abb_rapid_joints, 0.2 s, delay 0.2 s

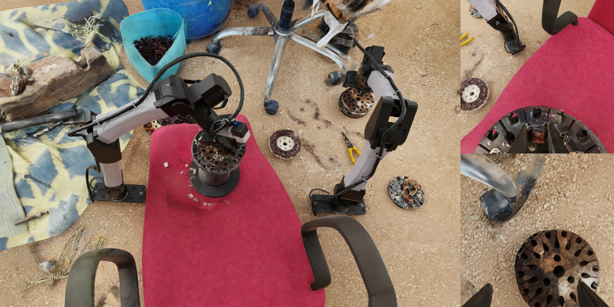R joints -8 112 90 -37 8 3, 487 -514 139, 51 -20 -84, -25 -96 7, 74. L joints -71 108 126 -75 33 38, 59 -17 339, -34 -63 -70, -88 48 0, 18. Camera -294 -22 1043, 43 2 -90, 5 -100 0
T_ROB_R: MoveAbsJ [-8.5,111.6,90.2,-36.9,7.7,3.1], vmax, fine, tool0;
T_ROB_R: g_MoveTo 74.5;
T_ROB_L: MoveAbsJ [-70.8,107.5,126.3,-75.0,32.7,38.1], vmax, fine, tool0;
T_ROB_L: g_MoveTo 18.2;

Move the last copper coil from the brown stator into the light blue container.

T_ROB_R: g_MoveTo 75.0;
T_ROB_L: MoveAbsJ [-70.8,108.1,130.1,-74.7,33.2,37.4], vmax, fine, tool0;
T_ROB_L: g_MoveTo 0.0;
